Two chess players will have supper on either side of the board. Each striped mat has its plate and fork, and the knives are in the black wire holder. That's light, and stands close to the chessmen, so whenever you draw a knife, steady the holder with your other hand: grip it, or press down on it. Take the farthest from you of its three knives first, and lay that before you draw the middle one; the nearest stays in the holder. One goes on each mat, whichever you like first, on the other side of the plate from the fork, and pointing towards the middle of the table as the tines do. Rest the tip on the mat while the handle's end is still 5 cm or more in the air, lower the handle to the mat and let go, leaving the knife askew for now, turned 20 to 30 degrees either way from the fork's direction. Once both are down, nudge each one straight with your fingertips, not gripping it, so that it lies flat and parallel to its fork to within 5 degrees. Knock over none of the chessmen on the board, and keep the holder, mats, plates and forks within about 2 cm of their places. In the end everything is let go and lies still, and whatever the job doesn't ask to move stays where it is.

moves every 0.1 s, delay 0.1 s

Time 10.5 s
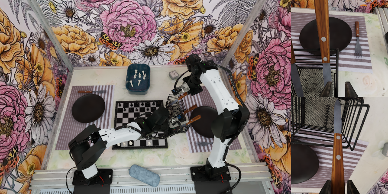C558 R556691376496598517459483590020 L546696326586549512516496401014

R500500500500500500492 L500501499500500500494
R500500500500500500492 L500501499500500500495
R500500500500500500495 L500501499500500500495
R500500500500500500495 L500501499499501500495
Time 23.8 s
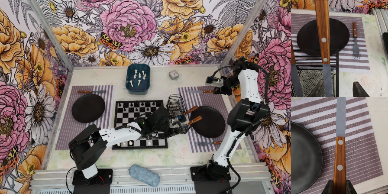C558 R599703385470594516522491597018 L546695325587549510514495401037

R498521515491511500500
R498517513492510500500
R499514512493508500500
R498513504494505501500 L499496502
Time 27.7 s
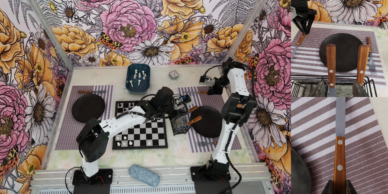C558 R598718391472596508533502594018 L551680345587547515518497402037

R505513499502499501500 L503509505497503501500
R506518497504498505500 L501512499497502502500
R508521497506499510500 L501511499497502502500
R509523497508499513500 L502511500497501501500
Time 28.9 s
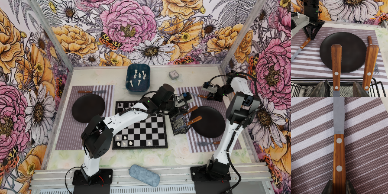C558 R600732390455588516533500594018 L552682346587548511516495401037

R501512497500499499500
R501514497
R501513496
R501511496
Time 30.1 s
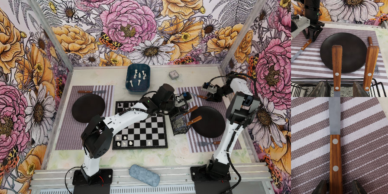C558 R601733392455587519533496594036 L552682347587548512516495401037

R499509490495499499500
R500509490495500499500
R500509490495500499500
R500509490495500499500
R499509490495499499500
R499509490495499499500
R499509490495499499500
R500509490495500499500
R500509490495500499500
R500509490495499499500
R499509490495499499500
R499509490495499499500
R499509490495499499500
R500505491495499499500
R500502491495500499500
R500492492495500498500
R500483493495499498500
R500469493494500494500
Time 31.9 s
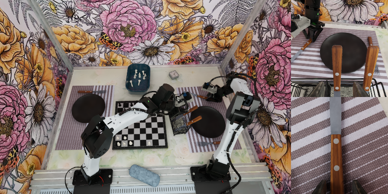C558 R601732390456588516533500594037 L552682347587548512516495401037

R501455498496500491500
R498450488497506491500
R493447476498511493500
R491450464499516495500
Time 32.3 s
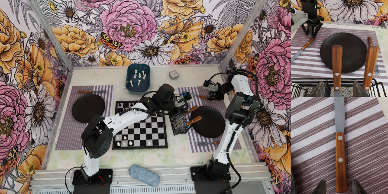C558 R601725387461591512535503594037 L552682347587548512516495401037

R493451463503519497500
R495459470505520498500
R496465473507521498500
R497467475507521498500
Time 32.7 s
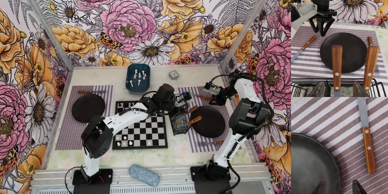C558 R597715373465592516550504587037 L552682347587548512516495401037

R498468476507521498500
R499466476508521498500
R498467474508522498500
R497470474507521499500
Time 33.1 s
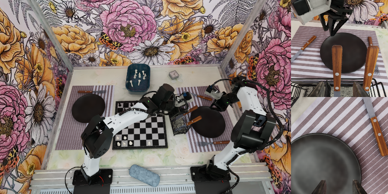C558 R595709361469592523565503576037 L552682347587548512516495401037

R494472473507521499500
R492474473507522499500
R491477472507521499500
R488477473507521499507
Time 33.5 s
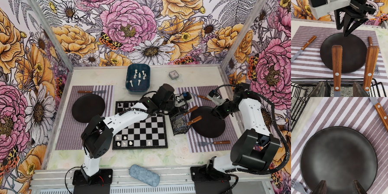C558 R592703348474592530579502562037 L552682347587548512516495401037

R487478473507522500507
R485480473506521500500
R485481471506522500500
R485482469505522500500
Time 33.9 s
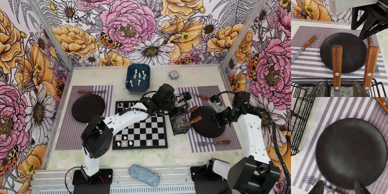C558 R587699338481591538588499547043 L552682347587548512516495401037

R485483468504522501500
R484484469505522501510
R482485469506523502510
R485488474505520502505
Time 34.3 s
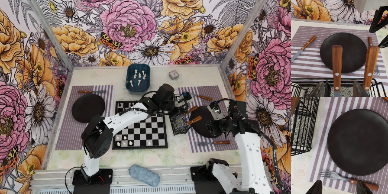C558 R580695326487589543595498532052 L552682347587548512516495401037

R481489482508518502509
R475491490512517502509
R468493495515515503514
R469490500519517504510
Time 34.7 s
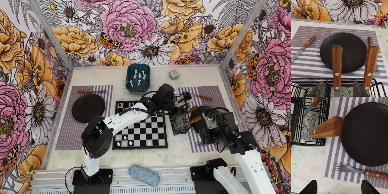C558 R568696317488588547595496531065 L552682347587548512516495401037

R485486509518520505505
R486484514521521507509
R486483517523520509508
R483484514521514509500
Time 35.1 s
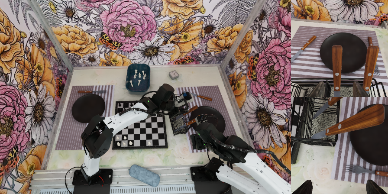C558 R562696315493582556597492525078 L552682347587548512516495401037

R486486516524513510505
R488486518529511512505
R486487516533507512507
R486483516533507514500
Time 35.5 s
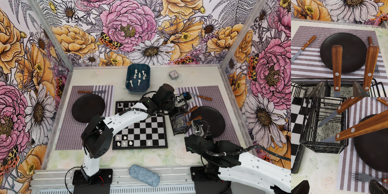C558 R557699315492572569597488523084 L552682347587548512516495401037

R490478517528508515500
R491477516526508515500
R491478514525506515500
R489481511525504514500
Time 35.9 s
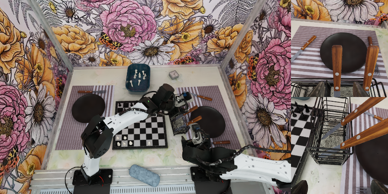C558 R554699318490554584597487520086 L552682347587548512516495401037

R491480510520504513500
R492479509519505514506
R492478509518504514506
R494481507515504512500
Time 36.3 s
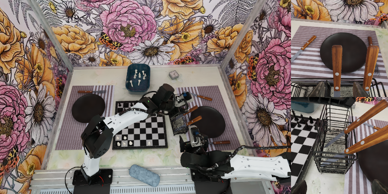C558 R553699319487544589597488520092 L552682347587548512516495401037

R496481506511504511500
R496479505509504511500
R497481504507503510500
R497483504507503509500
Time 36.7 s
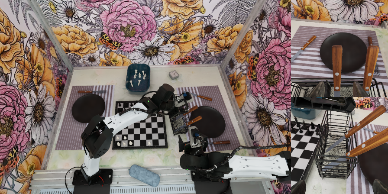C558 R552698320487539591598489519092 L552682347587548512516495401037

R498484504506503509500
R498486503505503508500
R499489502504502506500
R499493501502501504500
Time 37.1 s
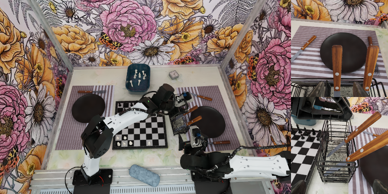C558 R552695320487534593599494516092 L552682347587548512516495401037

R499495501
R499497500
hold
hold
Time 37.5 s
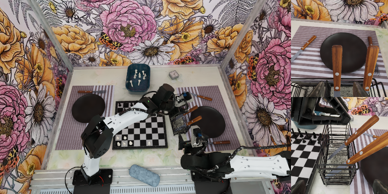C558 R551694321486533593599497516092 L552682347587548512516495401037

hold
hold
hold
hold
R501502500
